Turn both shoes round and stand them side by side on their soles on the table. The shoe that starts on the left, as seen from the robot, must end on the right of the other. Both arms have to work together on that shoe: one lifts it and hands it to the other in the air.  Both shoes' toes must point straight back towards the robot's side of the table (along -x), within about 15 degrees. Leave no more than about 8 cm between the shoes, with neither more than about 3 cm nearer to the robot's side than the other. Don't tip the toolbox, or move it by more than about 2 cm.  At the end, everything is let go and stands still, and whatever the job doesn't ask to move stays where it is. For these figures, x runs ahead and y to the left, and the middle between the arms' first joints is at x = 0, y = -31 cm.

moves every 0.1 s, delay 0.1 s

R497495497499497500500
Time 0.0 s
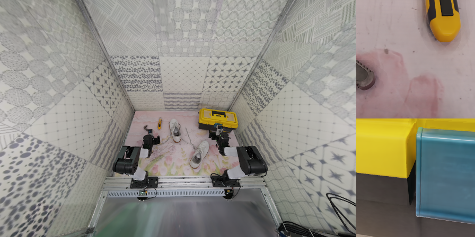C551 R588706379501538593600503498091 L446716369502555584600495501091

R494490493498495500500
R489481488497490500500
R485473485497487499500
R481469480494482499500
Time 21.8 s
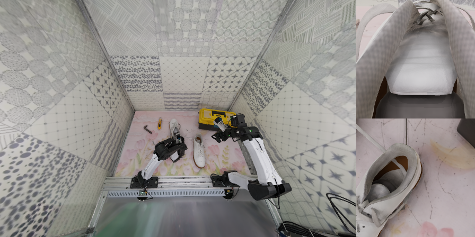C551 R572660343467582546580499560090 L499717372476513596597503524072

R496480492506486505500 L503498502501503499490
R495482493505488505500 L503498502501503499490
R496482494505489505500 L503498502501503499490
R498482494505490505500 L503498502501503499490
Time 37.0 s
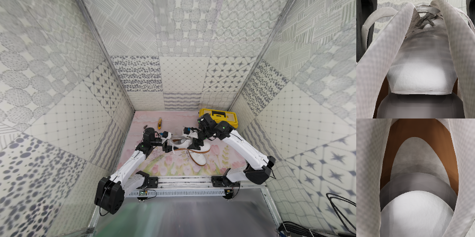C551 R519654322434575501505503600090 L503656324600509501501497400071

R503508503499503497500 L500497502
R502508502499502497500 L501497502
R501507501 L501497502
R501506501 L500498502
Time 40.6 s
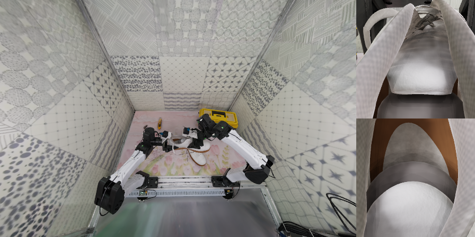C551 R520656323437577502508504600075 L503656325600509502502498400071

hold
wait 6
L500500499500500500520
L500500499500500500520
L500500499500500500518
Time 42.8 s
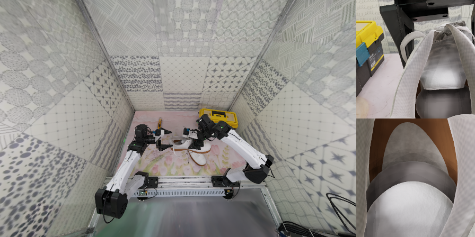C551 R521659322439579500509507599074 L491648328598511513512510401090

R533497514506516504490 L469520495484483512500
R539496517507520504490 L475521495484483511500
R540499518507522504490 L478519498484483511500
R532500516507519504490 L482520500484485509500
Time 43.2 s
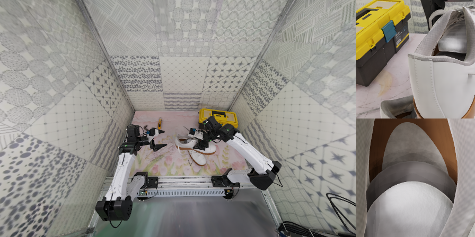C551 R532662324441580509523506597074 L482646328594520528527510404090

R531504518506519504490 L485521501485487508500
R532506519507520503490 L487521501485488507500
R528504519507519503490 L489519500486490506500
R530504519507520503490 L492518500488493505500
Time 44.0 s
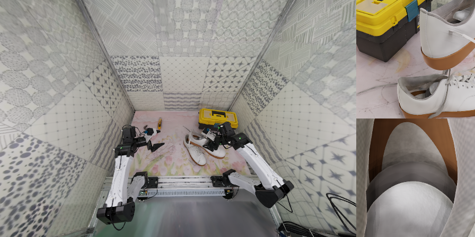C551 R553671330450581531557504582074 L477646329588528539539507408090

R530504520508518502490 L497519498489497502500
R532505521508519501490 L497519498489497502500
R533506521508520501490 L497519498489497502500
R531504520508519501490 L497518499489497502500
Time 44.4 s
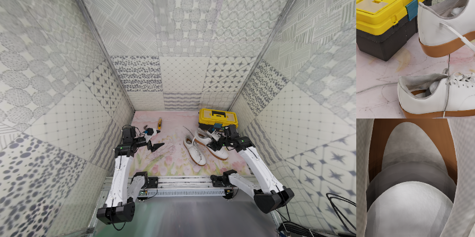C551 R563676333457581539571504570074 L477646329588528539539507408090

R533507520509521500490 L497518499490497502500
R533509521509522500490 L497518499490497502500
R527506519509518500490 L497518499490497502500
R525510519509520499490 L497518499490497502500
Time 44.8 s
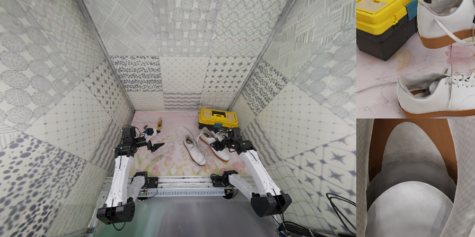C551 R572682335466582547584503555074 L477646329588528539539507408090

R522513520510523499490 L497518499490497502500
R519522518509527499490 L497517499491497502500
R516526518509530499490 L498514499492498501500
R512527519510531499490 L499511499494499500500
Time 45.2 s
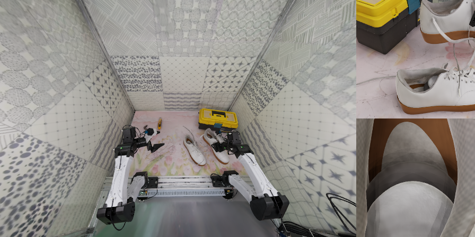C551 R577692336478583551593502538074 L476648329586531540541504409090

R510525520512531499490 L500509499495500500500
R511524522513529499490 L500508499496500500500
R511520524514526500490 L500508499497500500500
R511508525515521500490 L500507499
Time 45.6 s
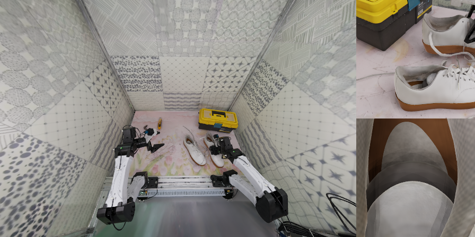C551 R577707335491585552598499518074 L476649328586532540541502409090

R509505524514516500490 L500507499497500500500
R507502523514512500490 L500507500497500500500
R506504521513510500490 L500507500497500500500
R506502518512508500490 L500507500497500500500
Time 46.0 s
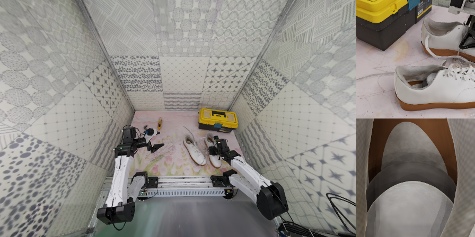C551 R578714337497584555600498507074 L476649328586532540541502409090

R505499518512507500490 L500507499
R505502514509506500490 L500506499
R506504511507505499490 L500506499
R507507507505505499490 L500507500497500500500
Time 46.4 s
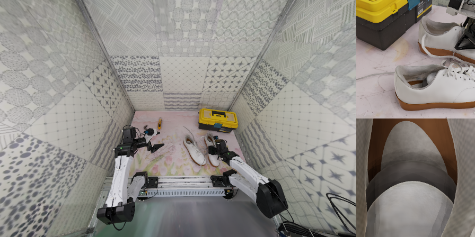C551 R578715340497580560600499505074 L476649328586532540541502409090

R507507505504505498490 L500506500
R508509503503505498490 L500506500
R508511501502505498490 L500506499
R508510499501505498490 L500506499
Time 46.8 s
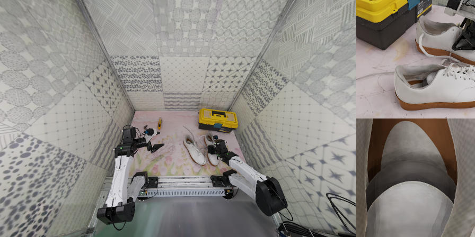C551 R578716342497578562600500505074 L476649328586532540541502409090

R509509498501505498490 L500506499
R509509498500505498490 L500506499
R509509497500505498490 L500506499
R509508497500505498490 L500506500
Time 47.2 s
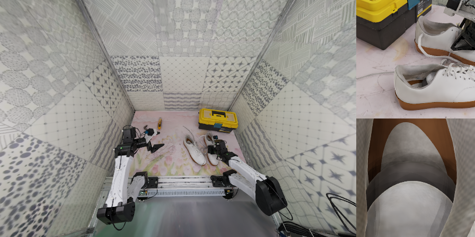C551 R577716342497578563600500505074 L476649328586532540541502409090

R509508497500505498490 L500505500
R509508497500505498490 L500505500
R509508497500505498490 L500505500
R509508497500505498490 L500505499
R508508497500504497490 L500505499
R508508497500504497490 L500505499
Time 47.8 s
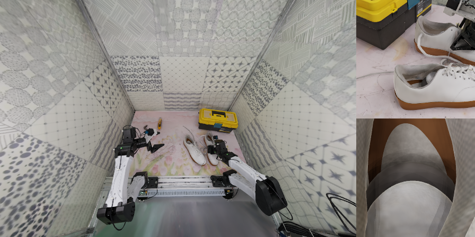C551 R577717343497577564600500504074 L476649328586532540541502409090

R509508497499504497490 L500505500
R509508497499504498490 L500505500
R508508496499504498490 L500504500
R507508496499504498490 L500503500
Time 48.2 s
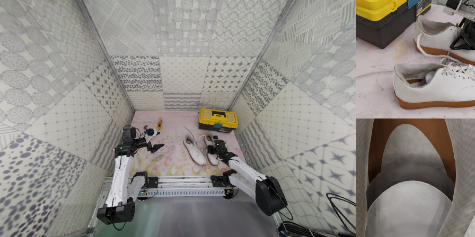C551 R577717343497577564600500504074 L476650328586532539541502409090

R507508496499504498490 L500503500
R508508496499504498490 L500503500
R508508496499504498490 L500502500
R508508496499504498490 L500502500
R508508496499504498490
R508508496499504498490
R508508496499504498490
R508508496498503498490
R508508496498503498490
R507508496498503498490
R507508496498503498490
R507508496498503498490
R507508495498503498518
R507508495498503498518
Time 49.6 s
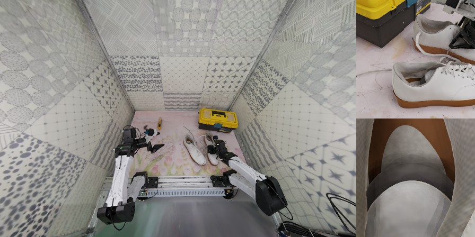C551 R577717343497577564600500504074 L476650328586533539541501409090

R507508496498503498516
R506505498499503498500
R506503499500503498500
R506502499500503498500
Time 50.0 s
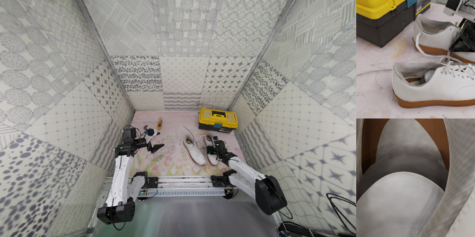C551 R578718342498578563600500503090 L476650328586533539541501409090

R505495497500502498500
R505487495
R505473492
R505459491501502498500
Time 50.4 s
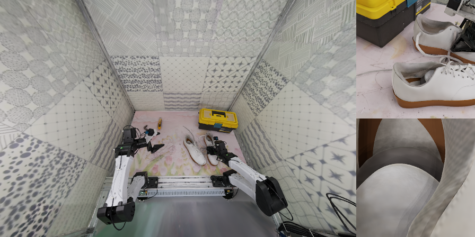C551 R578717341499578562600500503090 L476650328586533539541501409090

R501449491500501498500
R497447488497499497500
R488451488492496496500
R481456489489493496500
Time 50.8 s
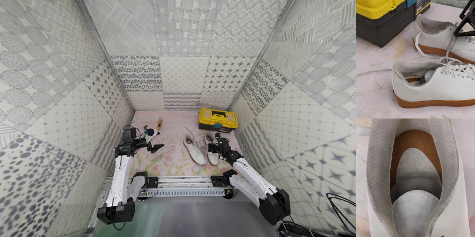C551 R576700340496576565600501505090 L476650328586533539541501409090

R474469491486491495500
R471480492485490494500
R478491492487492495500
R475496494487490495500
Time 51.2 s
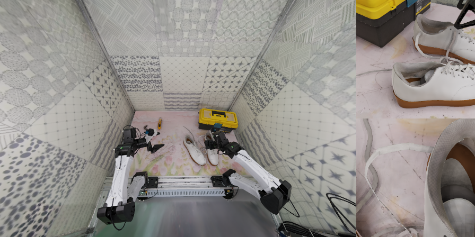C551 R565688340491582556599499517090 L476650328586533539541501409090

R470498496487489495500
R468498497489488496500
R466499498489487496500
R466499498489487495500
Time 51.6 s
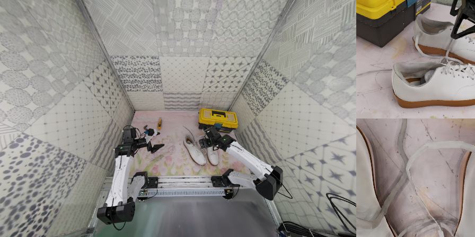C551 R555688340489589544596498528090 L476650328586533539541501409090

R467498499490487495500
R470499498491487495500
R477499496492489495500
R480498496492490495500
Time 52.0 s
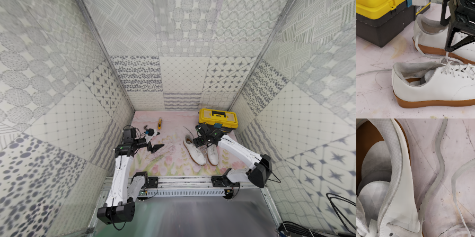C551 R544689341488593534592498539090 L476650328586533539541501409090

R483499496493491496500
R488499496494492496500
R491500495495493496500
R492499496496493496500
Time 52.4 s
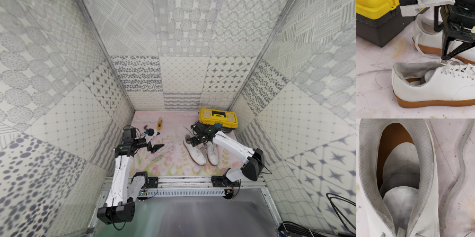C551 R538689341488595528589498546090 L476650328586533539541501409090

R493499496496494496500
R493499496497494497500
R493499496497494497500
R494499496497495497500
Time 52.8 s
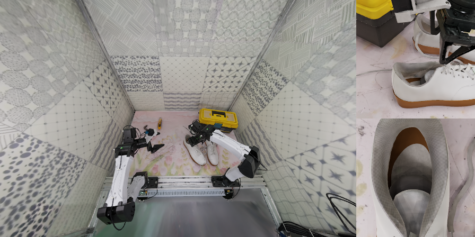C551 R535689341488596525587498550090 L476650328586533539541501409090

R496498497497496497500
R499498496498497497500
R501498496498497497500
R502499496499497498500
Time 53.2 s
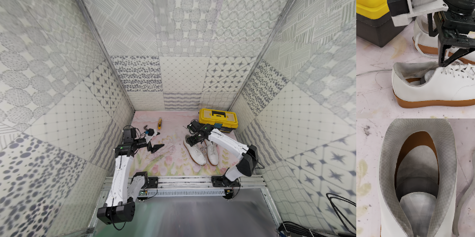C551 R534689341489597523586498551090 L476650328586533539541501409090

R502499496499498498500
R501499497499498498500
R501499497
R502499497
R502499497
R502499497
R502499497
R502499497499498498500
R501499497
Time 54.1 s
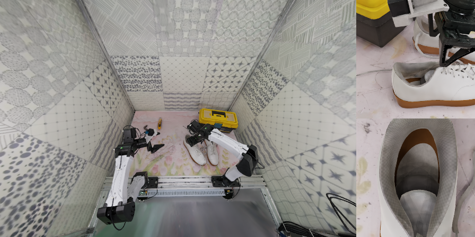C551 R534689341489597523585497552090 L476650328586533539541501409090

R500499498
R500499499
R499498499
R499498499
hold
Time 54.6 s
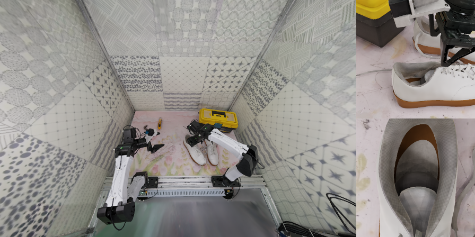C551 R534689340489597522585497553090 L476650328586533539541501409090

hold
hold
hold
hold
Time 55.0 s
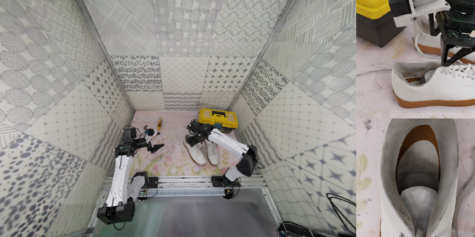C551 R534688340489597522585497553090 L476650328586533539541501409090

hold
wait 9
R500508501
R500516503
R500531505
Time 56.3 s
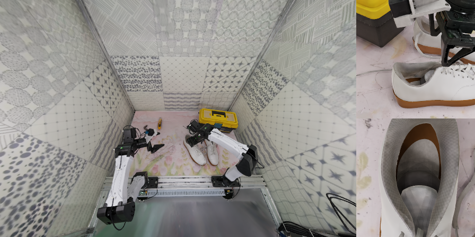C551 R534688340490597522584497553090 L476650328586533539541501409090

R500544506
R500538507
R497534509
R496528511503501503500
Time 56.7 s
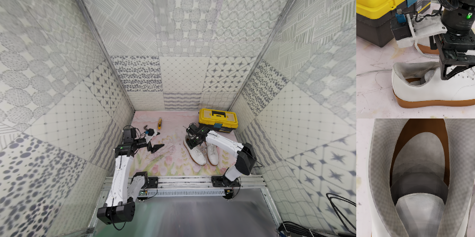C551 R534700340492598520584496554090 L476650328586533539541501409090

R498529510502502502500
R500522508
R500519508
R501517507
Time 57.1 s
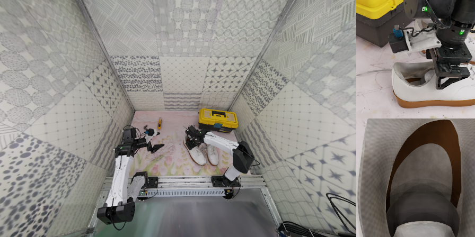C551 R533707341491597521584496555090 L476650328586533539541501409090

R502518505
R503519504
R503516503
R503514503
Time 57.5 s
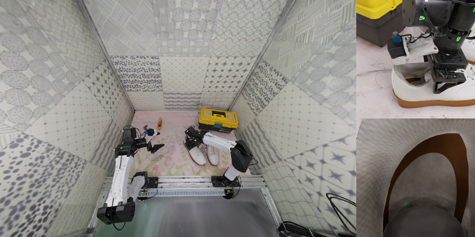C551 R532710342490597521584496554090 L476650328586533539541501409090

R504514503
R504515503
R505515502
R505512502
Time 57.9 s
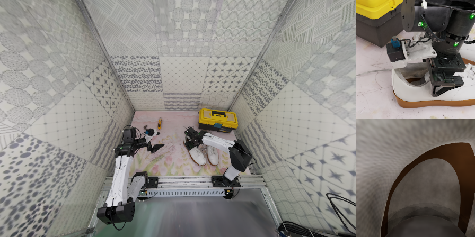C551 R531713343490597522584497554090 L476650328586533539541501409090

R505508502
R505506502
R505506501
R505506501500501500460
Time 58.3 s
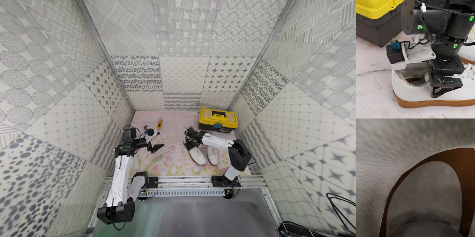C551 R531714343490597522584497554090 L476650328586533539541501409090

R505507501500501500460
R505507499499501500460
R505506499499501500460
R505506499499501500460
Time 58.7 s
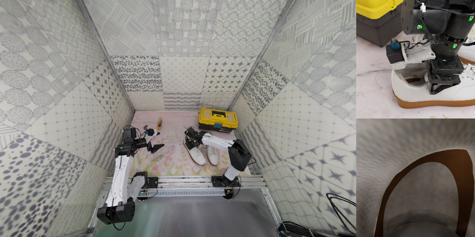C551 R531714343490597522584496554073 L476650328586533539541501409090

R505506499499501500460
R505506499
R505506499
R505506499
R505506499
R505506499
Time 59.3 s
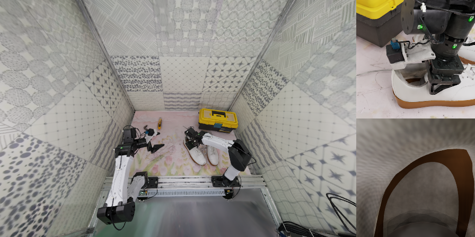C551 R531714343489597523584497554073 L476650328586533539541501409090

R505506499
R505506499
R505506499
R506500499499502500490
R507495500499503500490
R510488501499507500490
R513480503499511499490
R518477505500517500490
R521475507500522500490
R523476510502526500490
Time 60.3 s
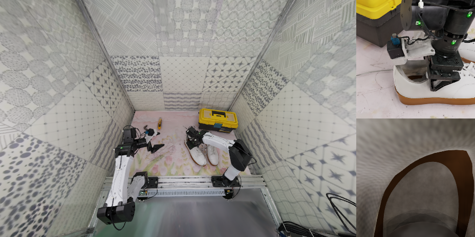C551 R534713343492598520588498548073 L476650328586533539541501409090

R525476513504529500490
R525477515505530500490
R524478515506530501490
R521483514506527501490
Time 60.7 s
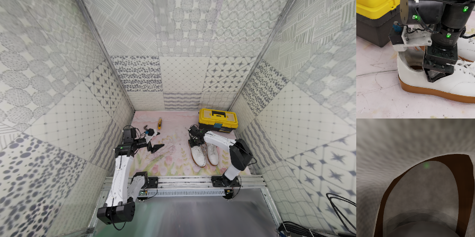C551 R540713346499598519597496525073 L476650328586533539541501409090

R516486513507523501490
R511487510506517501490
R509491508506512501490
R508494506505508501490
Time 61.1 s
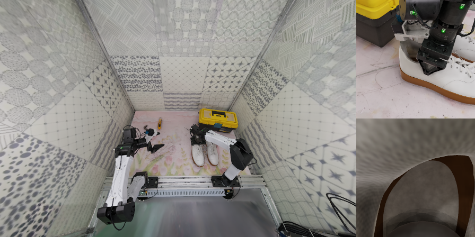C551 R544713348503598520600496506073 L476650328586533539541501409090

R507496506505507500490
R506497506505506500490
R507497507505506500490
R507500506505505500490
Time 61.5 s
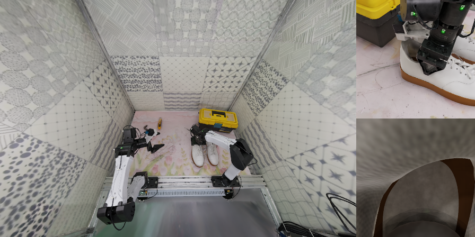C551 R544714348503598520600497504073 L476650328586533539541501409090

R506502507505505500490
R506502506504506499490
R506502506504506499490
R506502507504506499490
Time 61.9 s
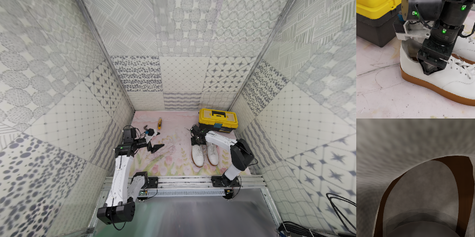C551 R544714348502598521600497504073 L476650328586533539541501409090

R506502507504505499490
R506502506504505499490
R506502506504506499490
R506502506504505499490
R506502507503505499490
R506502506503505499518
R506502506503505499518
R506502506503505499516
R506501505503505498500
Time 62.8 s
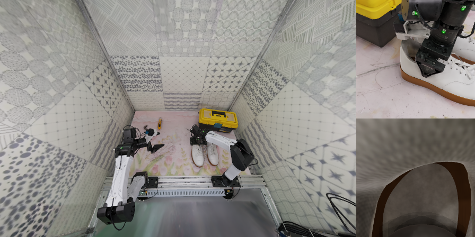C551 R544714349501598522600498502090 L476650328586533539541501409090

R506501504502504498500
R506501503502503498500
R505500502501502498500
R505500501
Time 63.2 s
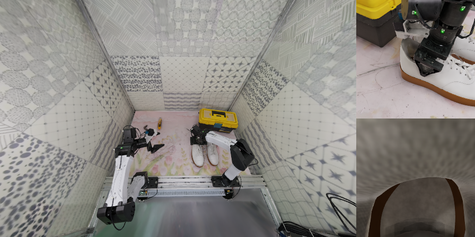C551 R545714350502597523600498500090 L476650328586533539541501409090

R504493500
R504486500
R504471498
R503456498
R506442498
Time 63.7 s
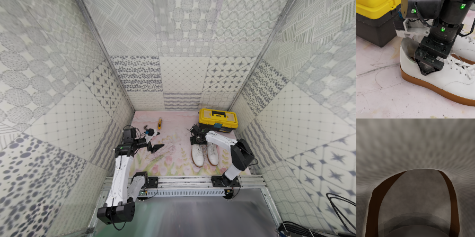C551 R545712349503598522600497500090 L476650328586533539541501409090

R510435496
R521433494
R530436492
R545443491502501497500
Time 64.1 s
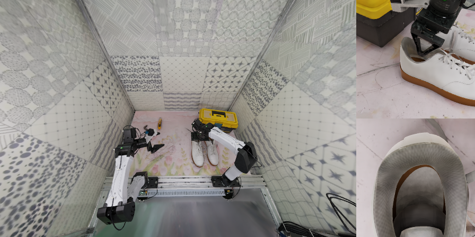C551 R545694351501597525600499499090 L476650328586533539541501409090

R553449490504500497500
R554460488506498497500
R551468490508497497500
R545477491509496497500
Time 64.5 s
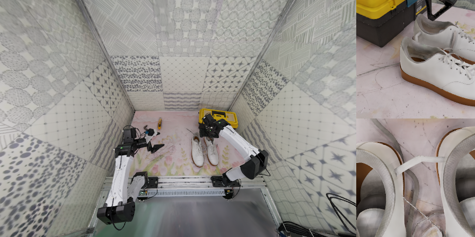C551 R561680351503595530600499495090 L476650328586533539541501409090

R545485491509496497500
R544487494511496498500
R542485497513496499500
R537483500514495499500
